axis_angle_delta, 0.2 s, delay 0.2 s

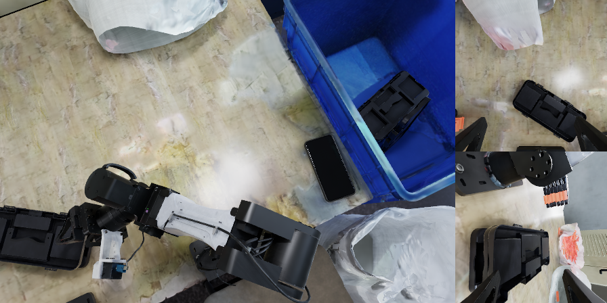R 135 73 128, -5 92 -40, 27 40 88, 69. L 268 261 309, 46 0 -89, 0 -100 0, 95. Camera -5 -204 858, 24 -11 -96, -42 -91 0

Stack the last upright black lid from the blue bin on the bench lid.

right position: 0.2 -1.8 1.2; rotation: -0.40 0.45 -0.80 5.4; gripper: 7.0
left position: 0.0 0.0 0.0
